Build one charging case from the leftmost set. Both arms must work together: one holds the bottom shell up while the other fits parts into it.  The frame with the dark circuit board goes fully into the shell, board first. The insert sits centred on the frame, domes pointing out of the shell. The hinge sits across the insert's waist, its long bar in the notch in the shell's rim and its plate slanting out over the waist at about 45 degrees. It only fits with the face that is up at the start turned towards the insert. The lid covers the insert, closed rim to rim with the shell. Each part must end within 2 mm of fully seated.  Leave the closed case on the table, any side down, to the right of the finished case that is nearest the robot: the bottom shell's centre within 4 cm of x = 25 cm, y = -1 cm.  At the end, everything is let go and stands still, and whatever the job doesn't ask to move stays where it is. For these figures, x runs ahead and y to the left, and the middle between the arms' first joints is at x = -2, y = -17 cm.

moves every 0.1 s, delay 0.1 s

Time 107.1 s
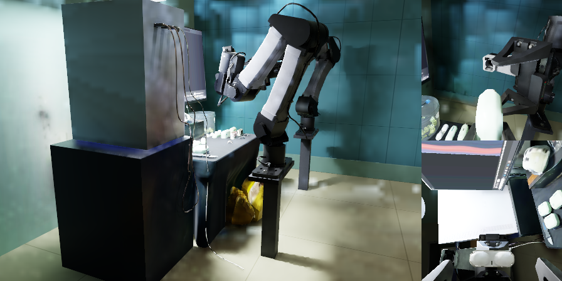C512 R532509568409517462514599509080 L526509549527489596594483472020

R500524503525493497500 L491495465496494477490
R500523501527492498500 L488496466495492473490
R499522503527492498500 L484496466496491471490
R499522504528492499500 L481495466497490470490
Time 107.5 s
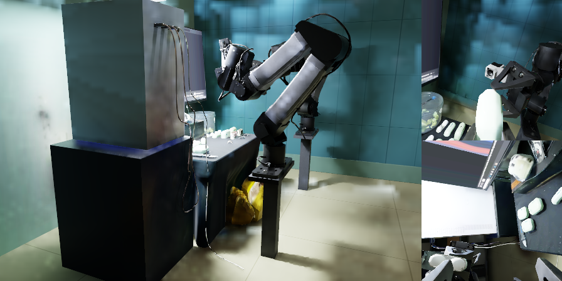C512 R533515567412527461516594529080 L524502539519484597593472478020

R498521505527492499500 L480492469498490472490
R498521505526491499500 L482486471499491475490
R498516506521493499500 L488487478500494482490
R499516506521492499500 L487487486502495485490
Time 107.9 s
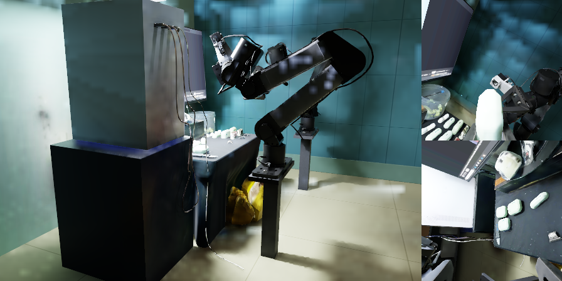C512 R533522567416539462514583555080 L518496527502483598586450489020

R499517506522491499500 L486486491505494487490
R497519505525490498500 L485487496505494490490
R496519505526488498500 L484488498506494493490
R495516504526487498500 L483491499505494494490
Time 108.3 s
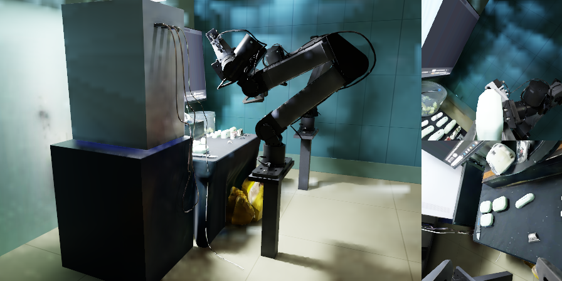C512 R532527567421549463509569572080 L517493526500481598581443489020

R495515504525486498500 L482496500504494493490
R495514503525485498500 L484497499503494495490
R496515503525485497500 L486496499503494496490
R496515504525484497500 L487497499503494497490
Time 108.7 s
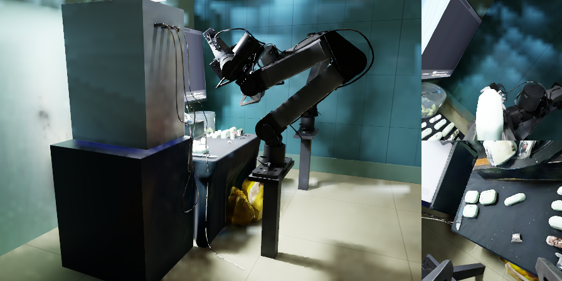C512 R531531566427559465499550586080 L516492526498480598579440489020

R496516504525484497500 L487498499503494497490
R497516505524483496500 L488499499502495497490
R497517505524483496500 L488499499502495497490
R497516505523482495500 L488499499502495497490
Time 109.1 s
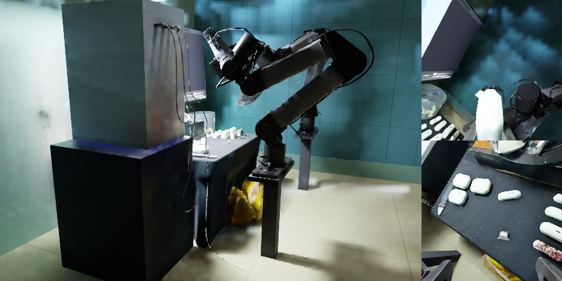C512 R529535564434568468485530594080 L515492526498479598579440489020

R497517505522481495500 L488499499502495497490
R498517506522481494500 L488500499502495497490
R499517506521480494500 L488500499502495497490
R499517506521479493500 L490500499502496497490
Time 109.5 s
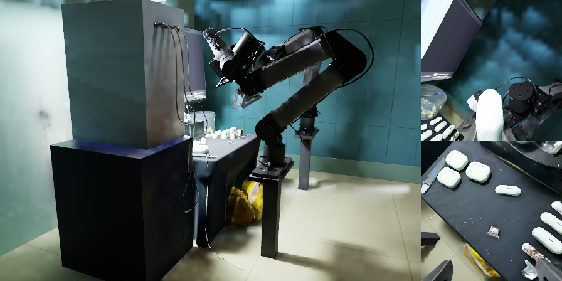C512 R528538563443577471468511594080 L515492526497479598579440490020

R499518506520479493500 L491500499502496497490
R499518507519479492500 L491500499502496497490
R501518507519478491500 L491500499502496498490
R501518507518478491500 L492500499501497498490
